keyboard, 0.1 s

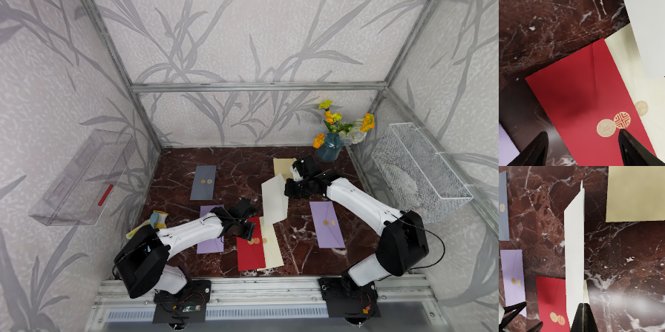R 153 734 453, -40 85 33, 91 41 3, 1. L -26 826 329, 23 94 26, 93 -13 -34, 67. Camera 886, 0 78 63, 100 0 0

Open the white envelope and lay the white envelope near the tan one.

R> a9 w11 x1 L> a14 w5 k2 q3 j2 z7
